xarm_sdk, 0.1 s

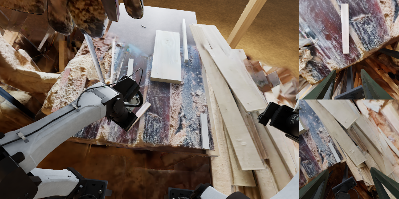R 219 -405 308, 41 -22 -88, -48 -87 -1, 92. L 255 85 136, 18 -11 -98, -52 -86 0, 57. Camera -2 -1 700, 56 -1 -83, 9 -99 7
right.set_servo_cartesian([219.2, -404.7, 308.1, -179.5, -27.8, -29.2])
right.set_gripper_position(850)
left.set_servo_cartesian([254.9, 85.0, 135.9, -179.8, -12.2, -31.0])
left.set_gripper_position(528)

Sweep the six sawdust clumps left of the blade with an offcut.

finish()
